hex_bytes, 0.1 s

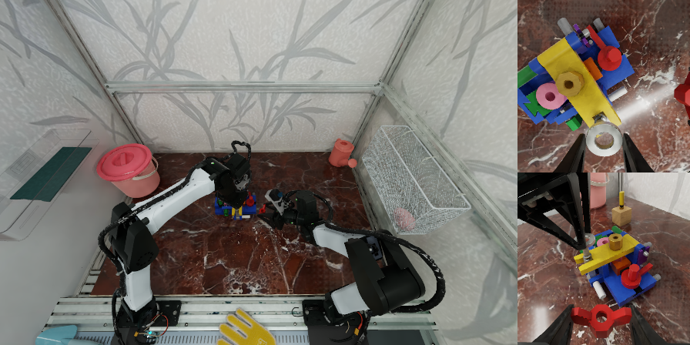R 19 682 371, -85 35 39, 45 12 89, 52. L -85 658 391, 14 97 18, 86 -3 -51, 31. Camera 797, 0 77 64, 100 0 0

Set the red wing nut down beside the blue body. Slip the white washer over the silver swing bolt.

8058067F180B80B8028F77F27F88177FD803808C72
